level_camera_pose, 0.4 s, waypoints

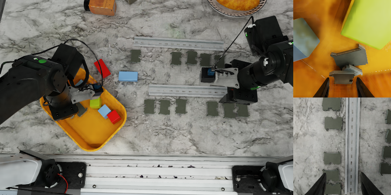R 175 631 217, -39 92 2, 5 0 100, 54. L -278 679 189, -22 97 -2, 38 7 -92, 43. Camera 712, -5 95 30, 100 5 0
R544658304461592502505500600054 L430670297478597498538507408043

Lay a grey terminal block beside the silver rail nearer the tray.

L430670298479598498539507408044
